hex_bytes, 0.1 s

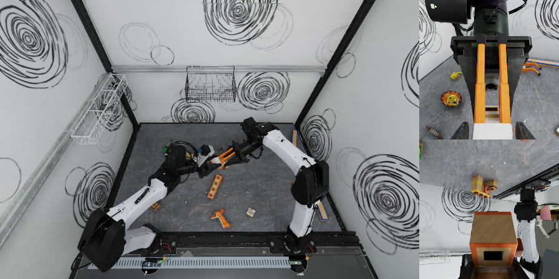R 75 659 418, -79 55 -27, 37 7 -93, 31. L 34 629 400, 91 20 36, 35 7 -93, 41. Camera 886, 0 77 64, 100 -1 0

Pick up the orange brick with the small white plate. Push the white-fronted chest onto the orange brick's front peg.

800800800800800800CC68008008007F98048054D9
